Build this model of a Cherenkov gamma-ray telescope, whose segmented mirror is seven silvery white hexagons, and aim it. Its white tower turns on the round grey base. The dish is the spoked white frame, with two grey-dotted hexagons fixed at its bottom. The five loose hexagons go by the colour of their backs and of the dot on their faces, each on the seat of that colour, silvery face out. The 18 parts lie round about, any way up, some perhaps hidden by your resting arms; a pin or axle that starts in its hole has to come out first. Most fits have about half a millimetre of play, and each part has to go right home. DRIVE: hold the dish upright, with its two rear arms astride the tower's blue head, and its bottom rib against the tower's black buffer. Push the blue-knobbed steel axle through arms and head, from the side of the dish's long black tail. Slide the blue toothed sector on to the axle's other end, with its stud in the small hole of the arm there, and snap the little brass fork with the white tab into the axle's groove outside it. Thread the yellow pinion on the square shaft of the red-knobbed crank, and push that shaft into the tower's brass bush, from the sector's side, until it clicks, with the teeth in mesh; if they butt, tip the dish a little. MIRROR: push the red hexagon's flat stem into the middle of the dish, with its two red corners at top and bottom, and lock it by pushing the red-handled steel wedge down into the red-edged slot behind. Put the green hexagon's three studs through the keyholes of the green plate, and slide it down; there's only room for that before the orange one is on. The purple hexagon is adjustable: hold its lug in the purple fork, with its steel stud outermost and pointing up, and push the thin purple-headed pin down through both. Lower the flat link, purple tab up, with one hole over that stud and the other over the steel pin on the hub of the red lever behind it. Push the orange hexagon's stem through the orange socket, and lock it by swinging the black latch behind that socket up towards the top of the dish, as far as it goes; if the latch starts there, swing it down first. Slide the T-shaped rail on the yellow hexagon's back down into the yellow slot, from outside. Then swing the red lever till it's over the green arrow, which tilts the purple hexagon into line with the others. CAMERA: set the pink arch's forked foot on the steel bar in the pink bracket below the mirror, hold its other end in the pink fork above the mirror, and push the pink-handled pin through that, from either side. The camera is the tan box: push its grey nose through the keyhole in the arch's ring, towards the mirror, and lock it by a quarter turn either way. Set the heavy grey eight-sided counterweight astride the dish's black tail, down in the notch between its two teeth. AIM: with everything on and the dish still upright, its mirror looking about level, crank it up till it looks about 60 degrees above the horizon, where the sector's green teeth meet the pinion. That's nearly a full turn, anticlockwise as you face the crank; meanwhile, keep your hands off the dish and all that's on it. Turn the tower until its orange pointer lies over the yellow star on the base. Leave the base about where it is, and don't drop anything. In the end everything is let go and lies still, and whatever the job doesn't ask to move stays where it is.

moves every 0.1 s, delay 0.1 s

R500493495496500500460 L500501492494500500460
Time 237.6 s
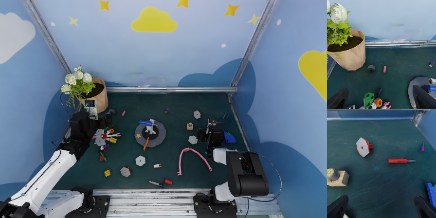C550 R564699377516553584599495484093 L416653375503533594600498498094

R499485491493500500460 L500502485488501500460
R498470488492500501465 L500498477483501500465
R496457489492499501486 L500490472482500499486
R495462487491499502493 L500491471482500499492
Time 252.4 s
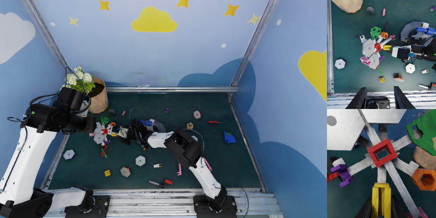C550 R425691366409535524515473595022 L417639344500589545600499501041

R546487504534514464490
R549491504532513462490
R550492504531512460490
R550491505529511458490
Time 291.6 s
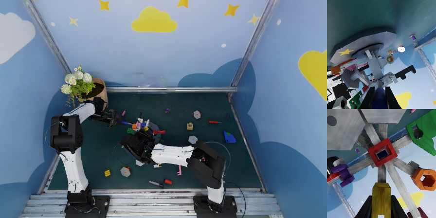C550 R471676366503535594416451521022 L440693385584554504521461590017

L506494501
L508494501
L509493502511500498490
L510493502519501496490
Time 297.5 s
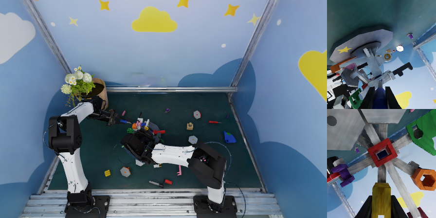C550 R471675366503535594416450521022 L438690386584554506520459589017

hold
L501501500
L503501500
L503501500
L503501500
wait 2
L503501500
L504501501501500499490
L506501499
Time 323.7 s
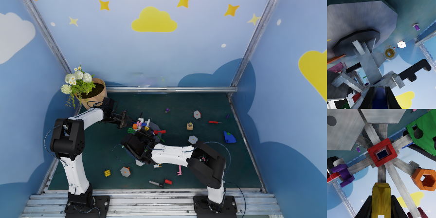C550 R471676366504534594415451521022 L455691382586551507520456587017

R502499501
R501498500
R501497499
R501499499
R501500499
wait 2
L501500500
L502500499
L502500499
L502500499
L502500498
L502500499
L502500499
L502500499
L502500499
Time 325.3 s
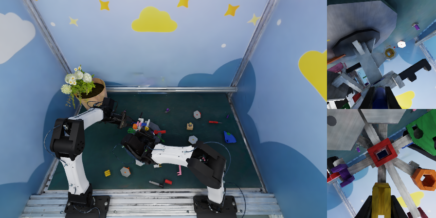C550 R471676366504534594415451521022 L455691382586551507520455587017

hold
hold
hold
L505499500
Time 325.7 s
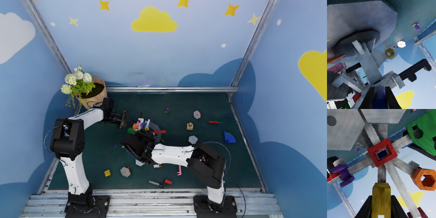C550 R471676366504534594415451521022 L455691382586551507520455587017

L508499500501499500490
L511498500
L512498500
L515498499
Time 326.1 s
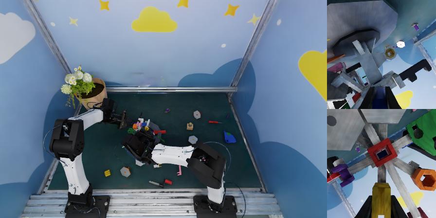C550 R471676366504534594415451521022 L455691382586550508518456588017

L517498498
L520498497501502501490
L521499496
L521499496
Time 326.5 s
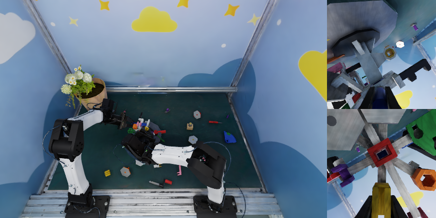C550 R471676366504534594415451521022 L455691382586550509517455588017

L521499497
L521499497
L521499497
L521499497
L521499496
L521499497
L521499497
L521499497
L521499496
L521499497
L521499497
L521499497
L500500500500500500490
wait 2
L502500499
L501500500501501500490
L499500500502502500490
L501500500
L502499499
L502499500510501498490
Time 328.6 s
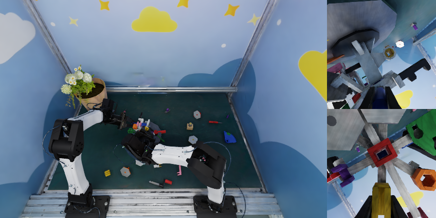C550 R471676366504534594415451521022 L455691382586550509517454587017

L502499499520501496490
L501500496511501498490
L501503493497501501490
L501503493481501504490
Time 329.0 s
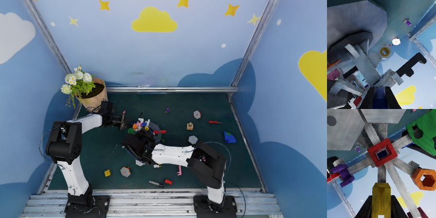C550 R471676366504534594415451521022 L455691382588546515516443580017

L501502494471501506490
L501502495474501505490
L502502496481501504490
L503498504505500500490
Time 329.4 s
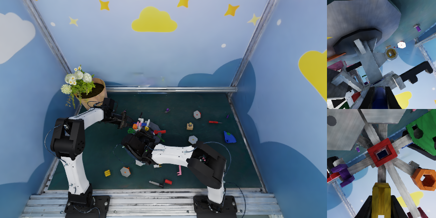C550 R471676366504534594415451521022 L455691382586551505518461590017

L504494512524500496490
L503496507527500495490
L503499502525500496490
L502501496505500499490
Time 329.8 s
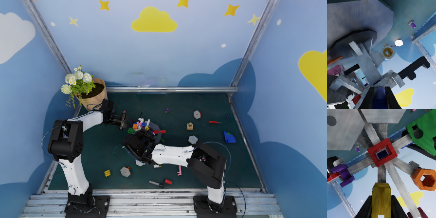C550 R471676366504534594415451521022 L456691382588546514516445582017

L501503490488501503490
L501501494477501506490
L502499497471501506490
L502499497479501504490
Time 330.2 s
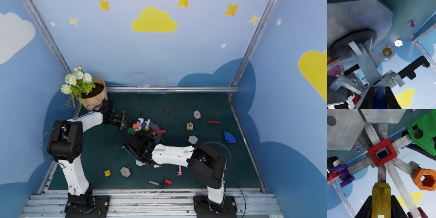C550 R471676366504534594415451521022 L456691382586549510517453586017

L502499497489501503490
L502499498507500499490
L502499500520500496490
L503500499514500498490
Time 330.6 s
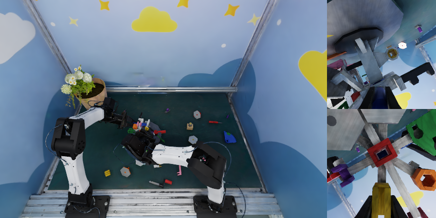C550 R471676366503533594415451520022 L456691382586550508517456588017

L505500501503501500490
L506500499496501501490
L507500499496501501490
L507500499
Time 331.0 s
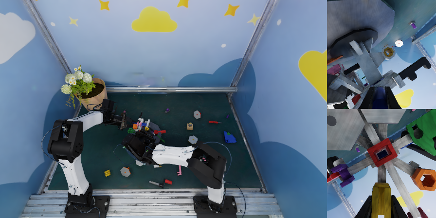C550 R471676366503533594415451520022 L456691382587549511517451586017

L507500499
L506500499
L507500499
L506500500
L505500500
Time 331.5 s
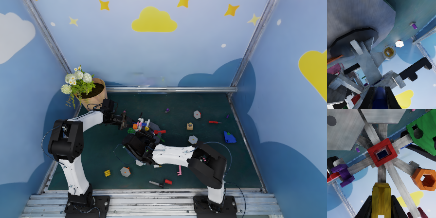C550 R471676366503534594416450520022 L456691382586550510517453586017

hold
hold
L498500501
L498500501
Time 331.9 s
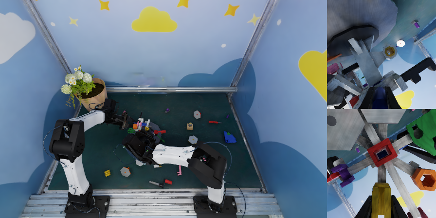C550 R472676366503534594416450520022 L458691382586550508518454587017

L498500501
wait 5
L502500500
L505500499501500501490
L507500498
L510500497
L510500497
L510500497
L509500498
L509499498
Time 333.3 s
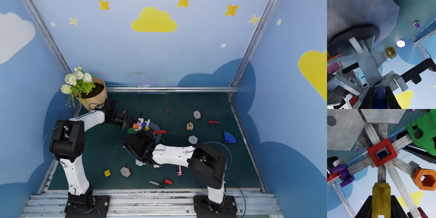C550 R471676366503534594416450520022 L458691382586550508517455588017

L509499498
L509499498
L509499498
L508499498502501502490
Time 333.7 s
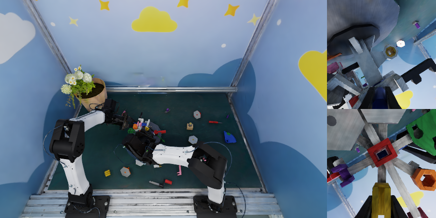C550 R472676366503534594415451520022 L458691381586549508517455588017

L508499498502501502490
L508499498
L507499498
L507499499
L504499499
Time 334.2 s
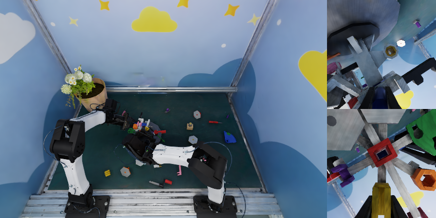C550 R472676366503534594416451520022 L459691381587549508518455588017

L504500499
L504500499
L504499499
L504499499
L504500499
L504499499
L504499499
L504499499
L504500499
L503500499501500501490
L501500499500500500490
L502500499500500500514
L502500499500500500509
L502500499500500501507
L497505499499499503500
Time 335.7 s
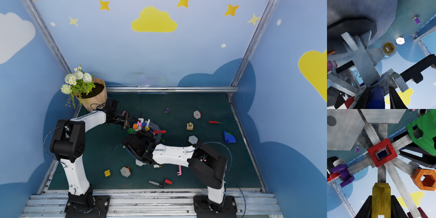C550 R472676366503534594416450521022 L461690381588547508517454587027

L496505499499499503500
L497505499499499503500
L497505499499499503500
L497504499499499503500
L497504500500499503500
L494502498499499503500
L491500497
L484496497
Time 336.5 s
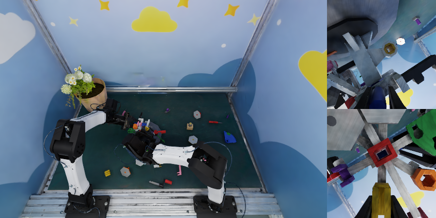C550 R472676366503534594416450521022 L461690381588548508517454587025

L477492498
L478491498
R501502500502500500490 L483493499
R502503499504501499490 L489494501
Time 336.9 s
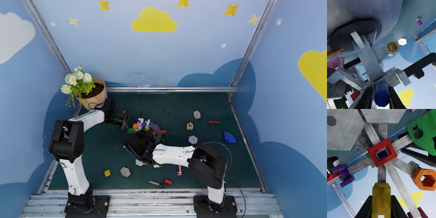C550 R472676366503534594416450520022 L458689380587549506519456588025

R502503499504501499514 L491494502
R502503499504501499509 L491494502
R502503499503501499508 L491494502
R506510497500501494500 L492495502
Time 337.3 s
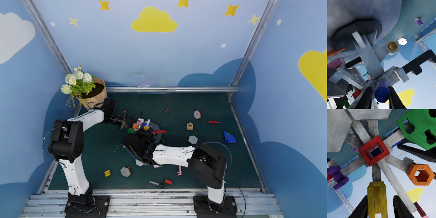C550 R471674367502530595418445519032 L457689380587550506519456588025

R506511497499500493500 L495496502
R505511496499500493500 L498498503
R505511496499500492500 L499499503
R505511496498500492500 L500499503
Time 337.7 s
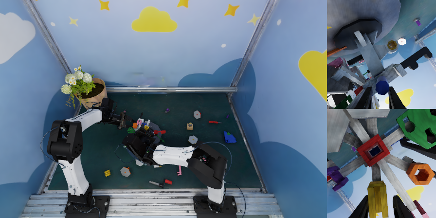C550 R471674367502529596419444518032 L455688379587550506519457588025

R506511493498500492500 L500499503
R506510489498500493500 L500499503
R506508487498500494500 L500499503
R506505488497500495500 L500499503
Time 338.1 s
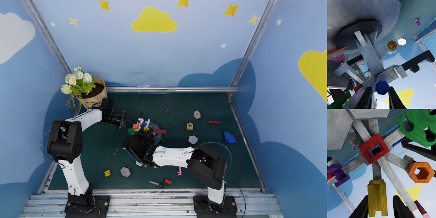C550 R471674365502528596418446518032 L455688380586550506519457588025

R506503489497500495500 L500500503
R506503489497500496500 L501500502
R506503488497501496500 L500501501
R505503489497501496500
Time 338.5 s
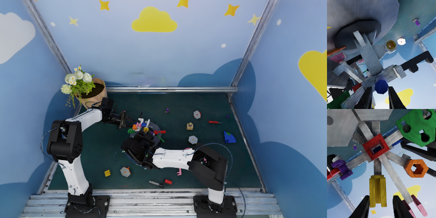C550 R470674362502528596417447517032 L455687380587550507519456588025

R506504492497501496500
R506504496498501496500
R508503499498501496500
R508503499498501496500
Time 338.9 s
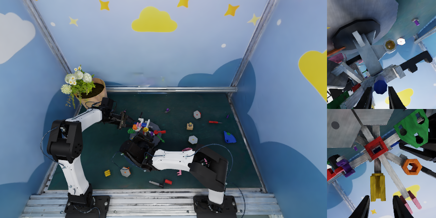C550 R470674360501528596417447517032 L455687380587550507519455588025

R508503499498501496500
R508504499498501496500
R507504500498501496500
R506506500498501496500
R505506500498501496500
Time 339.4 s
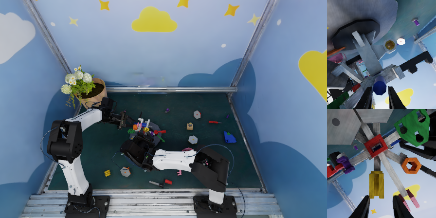C550 R471673360502529596417447517032 L455687380587550507519455588025

R503505500499501497500
R502503500
hold
hold
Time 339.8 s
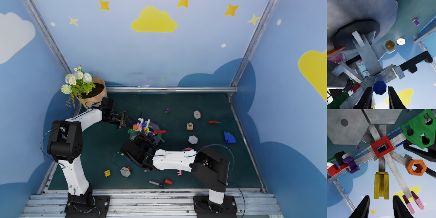C550 R472674359503530595415450519032 L455687380587550507519455588025

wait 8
R507503491497502500500 L498494498504501499500
R516504481494505501500 L497487497509502499500
R538507477489512504500 L488489497520505502500
R555504476486518509500 L481490497530509506500
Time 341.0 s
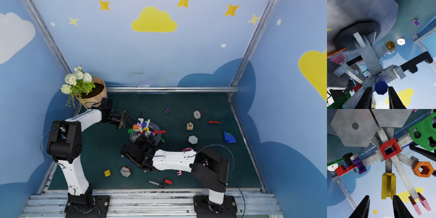C550 R475677356507535594416451524032 L454687379587549508519452586025

R571503485483525513500 L476509496541515509500
R579508491481529515500 L474529494548520511500
R584515498479533515500 L476548486547523512500
R584520499478535515500 L479553482545524511500
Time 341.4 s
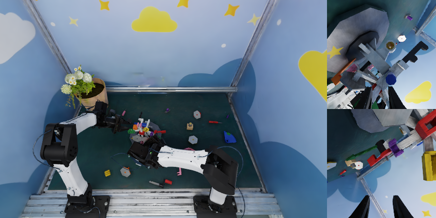C550 R496678355525549583434446552032 L446694375585551514533428561025

R581521499478536516540 L483549481540522510476
R578520499479536517540 L485547480535520509476
R575519498481537517540 L489538481529517507492
R571518498483537518524 L492531484524514506500
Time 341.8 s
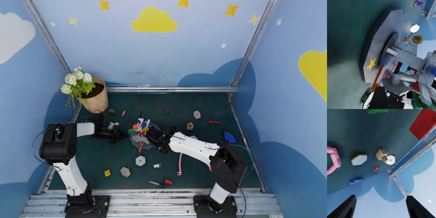C550 R522683359545567559471449581080 L440708367584552514547417530000

R567517499484537518515 L495523489519511505500
R563516500485537518500 L497518492515509504500
R560516502487537518500 L503515498510506503500
R557520501486537518500 L508514502506504502500
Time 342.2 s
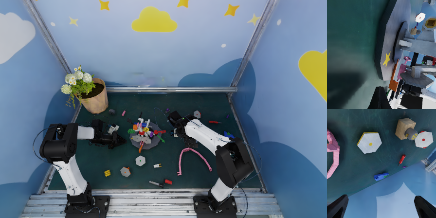C550 R543686362551579534510455589093 L439713364584552515550415515000

R555522500486538518500 L508512502503502502500
R553520500487538519500 L506510501
R551518499488539519500 L504507499
R550517498489539520500 L503507498
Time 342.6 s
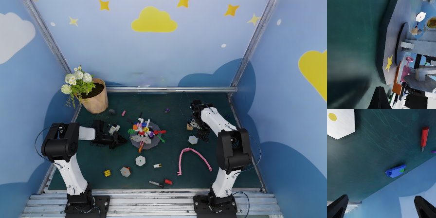C550 R566692367546588506554467578093 L440715365584552516551415511000

R548517497489539520500 L503507497
R546517497489539520500 L503507497
R540515497490536519500 L503506497
R534513497492533518500 L502504498
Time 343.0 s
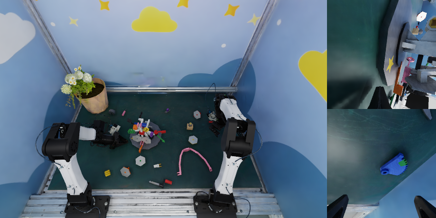C550 R587696372530594485585480548093 L441716365584553516552415510000

R523510495493527516500 L501502499
R516508494494522514500
R507507493494516512500
R503506493495512510500
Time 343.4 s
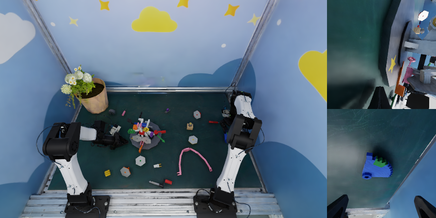C550 R602700375515597479597489520093 L441716365583553515552415510000

R496510489495507509500
R492515487495504508500
R491514487495502507500
R491511489495502506500
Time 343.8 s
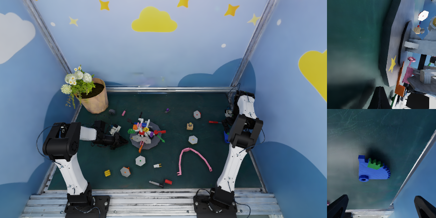C550 R603702374511597477598492516093 L441716364583553515552415510000

R492506493497501506500
R493505493497501505500
R492505493497501506500
R492504493497501505500
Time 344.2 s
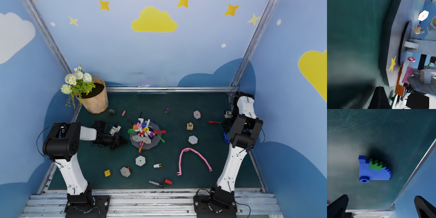C550 R602703374510597476599493515093 L441716364583553515552415511000

R493504492497501505500
R495504492497501504500
R496503493497501503500
R498501496
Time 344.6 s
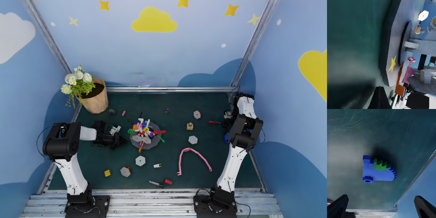C550 R601703373507597475599497514093 L441716364583553515552415511000

R499500498
hold
hold
hold
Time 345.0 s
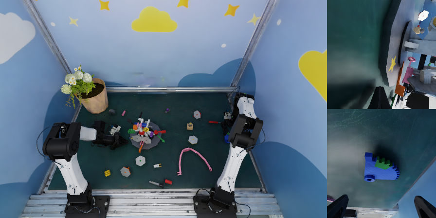C550 R601704372505596473599498514093 L441716364583553515552415511000

hold
hold
hold
hold
R501499502
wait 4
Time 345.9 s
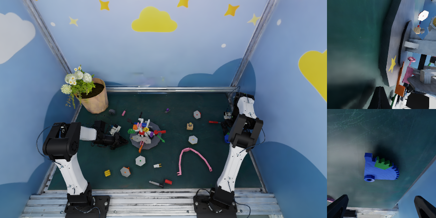C550 R601704372505596474599498514093 L441716364583553515552415511000

hold
R502513498 L503500502
R504525496 L506500505
R503531493 L508500506
R504529493 L508499508
R504523497 L507496509
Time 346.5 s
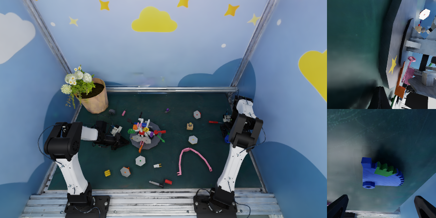C550 R600710369504596471599500513093 L443717364584553513552415512000

R504518498503500499500 L506495510
R503514498 L506494510
R502511497502499500500 L505493510503499500500
R502506498 L506492510504500500500
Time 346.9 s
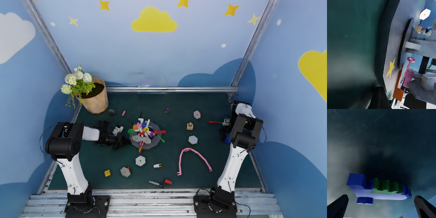C550 R601717368504596471599500512093 L445717364584553513552416514000

R502501500 L508490511505500500500
L511490512506501500500
L513489514507501500500
R501498499 L516489515508502500500
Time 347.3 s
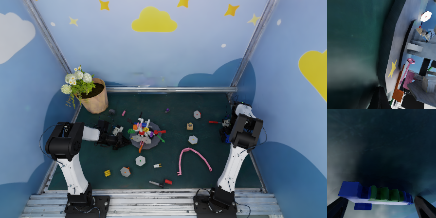C550 R601718367504596471599500513093 L445717364583554513552416518000

R501497500 L518489516509502500500
R501497500 L520489517510503500500
R501497500 L522489518511504500500
R501497501 L524489519512504500500
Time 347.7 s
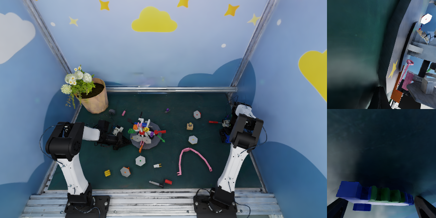C550 R601718367504596472599500514093 L445717364583554513551417521000

R500497501 L525489520512504500500
R500497501 L525489520512505500500
R500497501 L525489520512505500500
R499497501 L523489519512505499500
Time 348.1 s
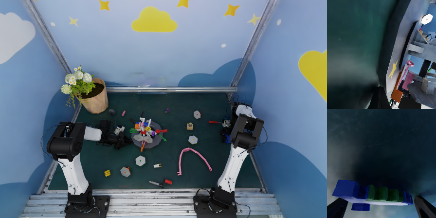C550 R602718367504596472599500514093 L448717365582555513552417521000

R499498501 L520489518512505499500
L518489518512505499500
L518489518512505499500
L518489518512505499500
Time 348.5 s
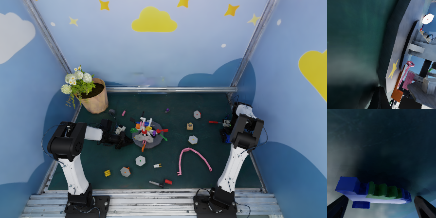C550 R602718367505596472599499514093 L449717365582556513552418522000

L518489518512505498500
L518489518513505498500
L518489518513505498500
L518489518513505498500
L518489518513505498500
L518489518513505498500
L518489518513505498500
L518489518513505498500
L500500500500500500500
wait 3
R500496500 L503500501
R499492499499500500500 L504500502
R499488500 L506499503
R500485502 L507499504
R500487503 L507499504
R500489503 L508500504
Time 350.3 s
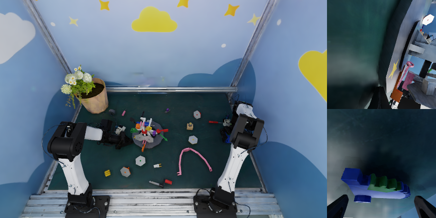C550 R602715367504596472599500514093 L449717365582556513552418523000

R500490504 L509499505
R500490505 L510499505
R500493504 L512499506503501500500
R499497501 L513499507503502500500
